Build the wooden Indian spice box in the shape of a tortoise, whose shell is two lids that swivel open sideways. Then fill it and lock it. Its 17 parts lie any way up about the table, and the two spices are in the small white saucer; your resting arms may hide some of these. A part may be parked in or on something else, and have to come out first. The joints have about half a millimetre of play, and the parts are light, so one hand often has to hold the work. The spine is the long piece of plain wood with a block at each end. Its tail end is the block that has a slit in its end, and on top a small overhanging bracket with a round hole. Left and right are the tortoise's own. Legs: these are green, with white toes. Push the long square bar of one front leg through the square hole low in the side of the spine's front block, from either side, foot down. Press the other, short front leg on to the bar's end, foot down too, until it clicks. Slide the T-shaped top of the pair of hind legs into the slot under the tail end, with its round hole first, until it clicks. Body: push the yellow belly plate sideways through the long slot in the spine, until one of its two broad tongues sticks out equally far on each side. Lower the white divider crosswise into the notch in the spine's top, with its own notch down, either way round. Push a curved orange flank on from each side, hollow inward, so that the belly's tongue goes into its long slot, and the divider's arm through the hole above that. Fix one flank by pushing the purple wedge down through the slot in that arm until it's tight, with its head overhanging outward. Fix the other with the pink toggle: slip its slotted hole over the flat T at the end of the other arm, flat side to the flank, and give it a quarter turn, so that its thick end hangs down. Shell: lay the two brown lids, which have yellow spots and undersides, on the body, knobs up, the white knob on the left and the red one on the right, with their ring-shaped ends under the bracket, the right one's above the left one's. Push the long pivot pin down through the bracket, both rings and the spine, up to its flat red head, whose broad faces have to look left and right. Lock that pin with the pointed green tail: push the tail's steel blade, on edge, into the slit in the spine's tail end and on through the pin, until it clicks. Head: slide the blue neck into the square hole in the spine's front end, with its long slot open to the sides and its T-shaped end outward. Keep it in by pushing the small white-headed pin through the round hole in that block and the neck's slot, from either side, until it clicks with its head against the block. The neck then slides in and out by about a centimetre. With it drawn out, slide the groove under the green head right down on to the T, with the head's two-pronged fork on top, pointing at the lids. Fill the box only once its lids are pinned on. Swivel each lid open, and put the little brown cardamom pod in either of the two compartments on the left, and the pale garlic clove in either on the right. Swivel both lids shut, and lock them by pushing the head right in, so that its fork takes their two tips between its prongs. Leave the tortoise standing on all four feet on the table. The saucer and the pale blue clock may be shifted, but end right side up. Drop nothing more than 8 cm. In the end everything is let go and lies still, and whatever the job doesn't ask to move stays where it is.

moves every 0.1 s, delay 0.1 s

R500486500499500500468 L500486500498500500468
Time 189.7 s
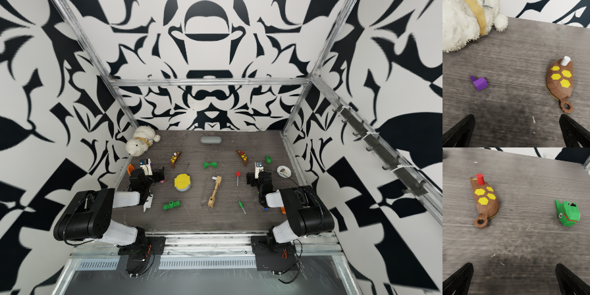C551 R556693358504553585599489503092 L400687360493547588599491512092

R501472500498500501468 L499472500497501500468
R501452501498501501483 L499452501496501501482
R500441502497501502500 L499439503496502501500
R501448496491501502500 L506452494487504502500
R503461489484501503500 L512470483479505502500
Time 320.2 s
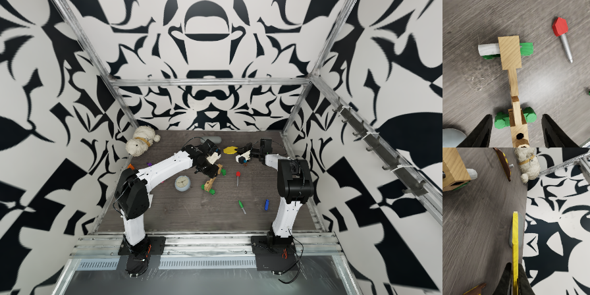C551 R522670384414531540489411544005 L487674343525596514583487446053

R499490495502498501496 L489484482505494505500
R499491495 L489486487505494504500
R500493497 L488489490505495503500
R500498498 L488490491504495503500
R500503498 L491488492505496502500
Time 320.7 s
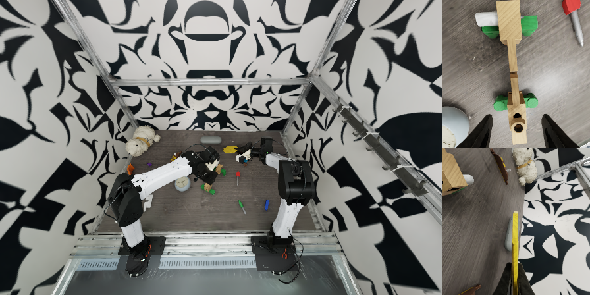C551 R522667383413529539489409541005 L485675337517597516585494447053

R501504499 L493487493505496501500
R501504499 L493487492505496500500
R501504499 L493487493505496500500
R501503499 L495486495505496500500
R501503500 L497485499505497499500
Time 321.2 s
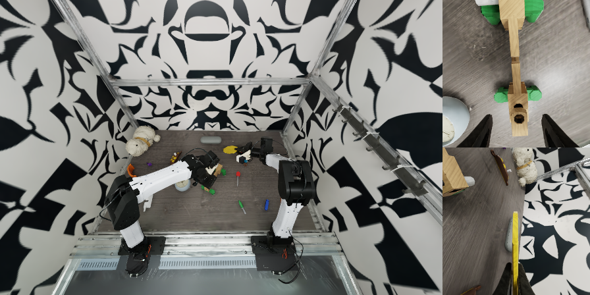C551 R522667383413529539489410541005 L482677333512598517585499448053

L497485501505497498500
L497485501504497498500
L497485501504497497500
L498484501504497497500
L498486501504498497500
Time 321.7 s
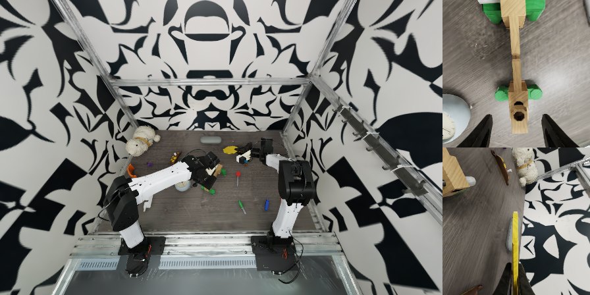C551 R522668383413529539489410542005 L482676333511598519586500449053

L499491501502498498500
hold
L500503500
L501503500
L501503500
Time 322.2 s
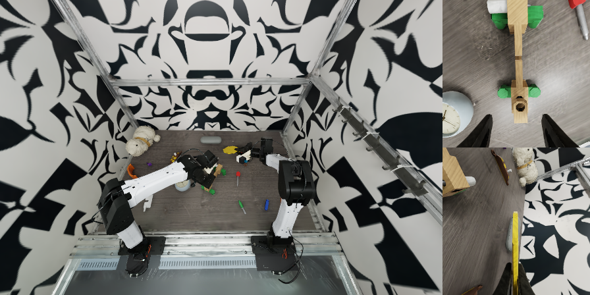C551 R522668383413529539489410542005 L482672333513597522587499451053

L501503500
L501503500
L500502500
L500502500
L500502500
L501502500
L501506498500499501500
L502509496500497501500
L503513497
L503514500
L502515504
L501516506
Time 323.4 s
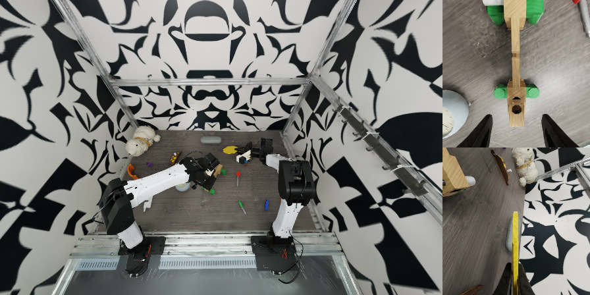C551 R522667383413529539489410541005 L482676332512597522588499452053

L501516506
L502516506
L503516506
L503516506
L502516507
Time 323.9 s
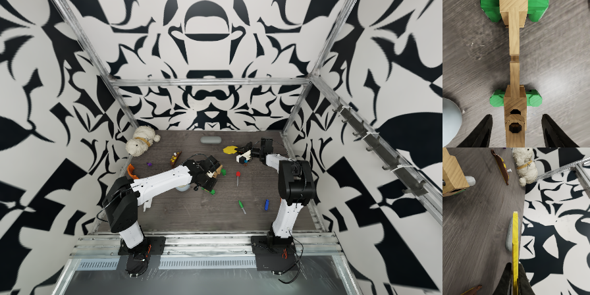C551 R522667383413529539489410541005 L483681333512597522588500452053

L502516506
L502516507
L501516507
L500511506
L499507505
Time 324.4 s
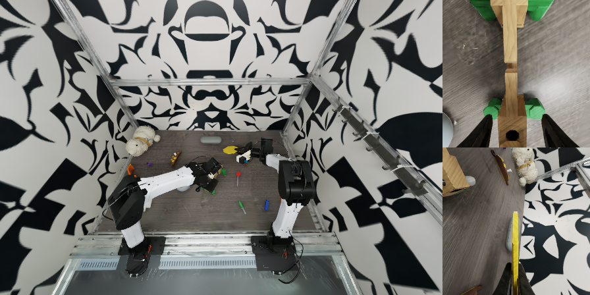C551 R522668383413529539489410542005 L484687334512597522588500452053

L499503505
L498503504
L497503503
L497503503
L497503502
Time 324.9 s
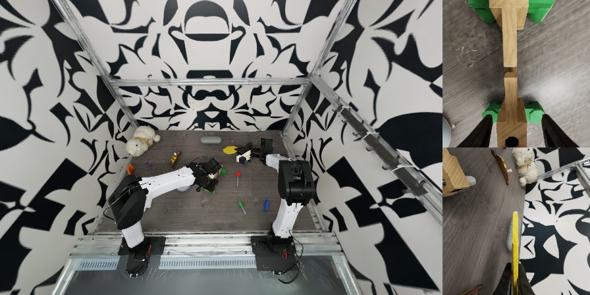C551 R522668383413529539489410542005 L485687335513597523588499453053

L498503501
L499501500500500501460
L500500500500500500460
L500500500500500500466
L500500500500500500475
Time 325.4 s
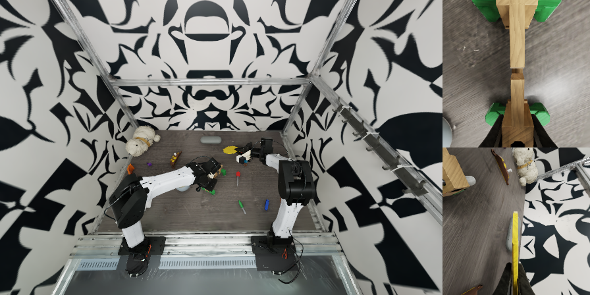C551 R522668383413529539489410542005 L484688335512597522588500453026

L500500500500500500475
L500500500500500500475
R509498492502497501496 L500490500
R518496484504495502496 L500480500
R509499477508491504496 L500466500
R494500472511487506496 L501452500
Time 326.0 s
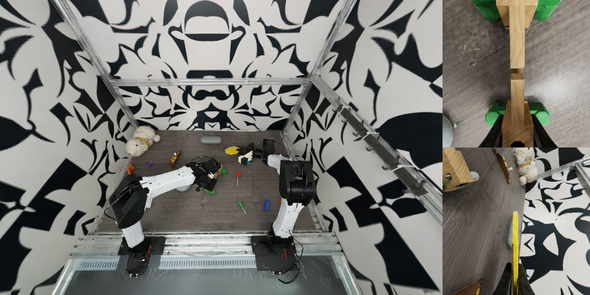C551 R528670381413528540490409541005 L483686334510597521588501453026

R483495476513486507496 L502451502
R473493475517484508496 L488457505502495498490
R468496474519482509496 L472463506502490498490
R473498477514485507496 L472468506502490498490
R473499474513485507496 L469471507504488497490
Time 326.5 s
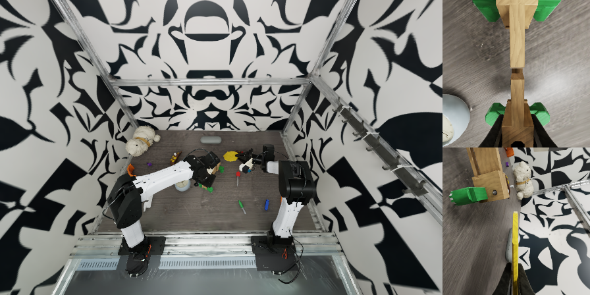C551 R521673373406517530491404528005 L480678336508598519590501457026

R473495471515485507496 L469477506504488497490
R474497472513486506496 L472482504503489497490
R472499468512485506496 L477481506504490497490
R472497467513486506496 L483479506505491496490
R473498465512486505496 L487478504505493496490
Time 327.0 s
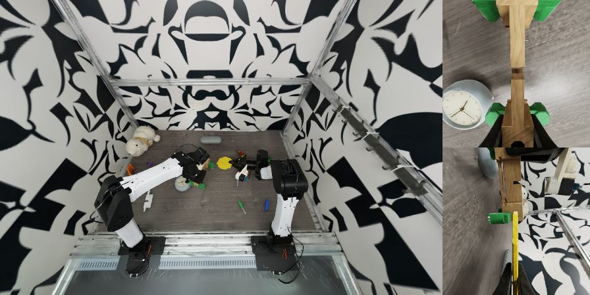C551 R511675362402507516495401513005 L468676338505598520595501469026

R468497468511487505496 L491479504505494496490
R468494475510490504496 L496480503505496497490
R469494480508492503496 L499482501505497497490
R474495484506494503496 L499482501504498497490
R479496491504497502496 L499482501504498497490
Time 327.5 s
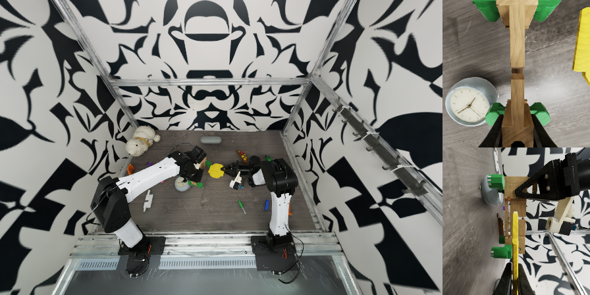C551 R499675351400501502499400502005 L466675339505598520596501473026

R483498496 L500482501505498497490
R485498499 L500483501504499497490
R486498501 L500488502503499498490
R487498503 L501495501
R488498503501501501496
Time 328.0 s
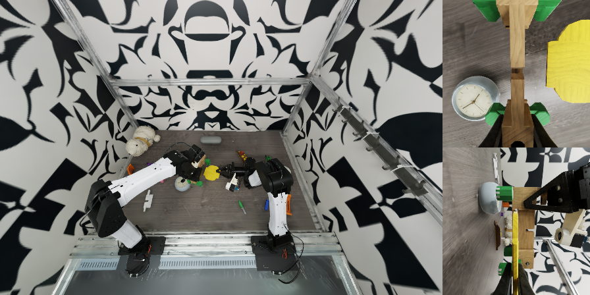C551 R493676349400501499499400501005 L465671339507597524597499474026

R488497504 L502499502
R488497503 L502499502
R491497503 L502499502
R494497503 L502500502
R496497504 L502501502
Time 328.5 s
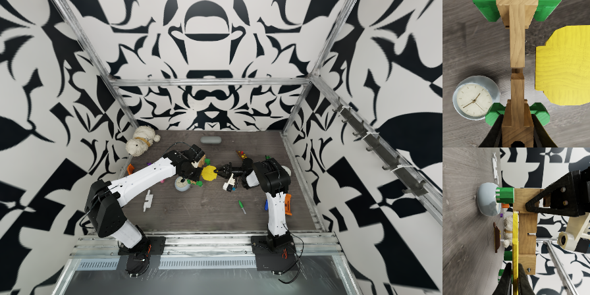C551 R491676349400500499500400500005 L465670339507597524597499474026

R496497504 L501501501
R496497504 L501502501
R497497503 L501502500
R497498502 L500503500
R498499501 L500503500
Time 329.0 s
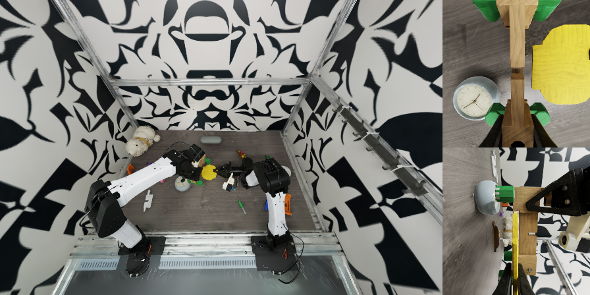C551 R490675350400500500500400500005 L466670339507597524597499474026

L500502500
L500503500
L500502500
hold
hold
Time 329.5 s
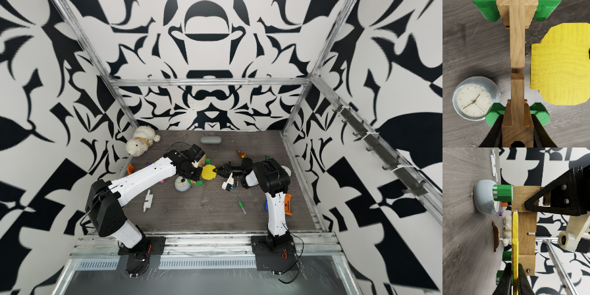C551 R490675350400500500500400499005 L466670339507597524597499474026

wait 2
R498500500
R497500501
R495500502499500500496
R494500502
R496501502
R498502501
R500502501
